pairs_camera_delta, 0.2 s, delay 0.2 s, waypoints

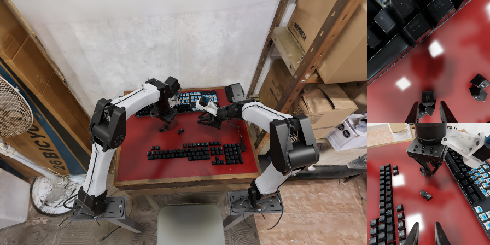R 73 -12 882, -79 21 58, 20 -81 55, 22. L -80 -8 973, 6 49 87, 84 44 -31, 26. Camera 853, -1 -54 -84

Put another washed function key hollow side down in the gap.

R: position x=+0 y=-2 z=-1 rotation rx=+0.7 ry=-0.6 rz=-0.2 grip=-1 | L: position x=-3 y=+4 z=+1 rotation rx=-0.7 ry=-0.8 rz=-0.2 grip=-1
